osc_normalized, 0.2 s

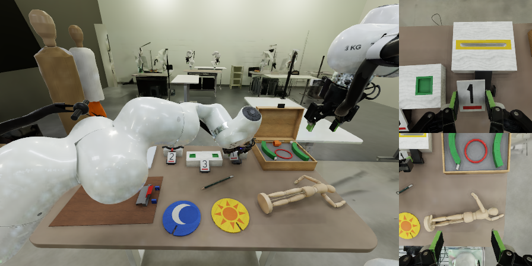R 431 -424 304, 18 0 -98, 2 -100 0, 76. L 610 -172 68, 52 -1 -85, 4 -100 4, 43. Camera -87 5 555, 89 0 -46, 1 -100 1

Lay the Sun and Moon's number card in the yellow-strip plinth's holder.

[0.000, 0.000, 0.000, 0.000, 0.000, 0.000, -0.85, 0.048, -0.115, -0.048, 0.038, -0.058, -0.065, 0.92]
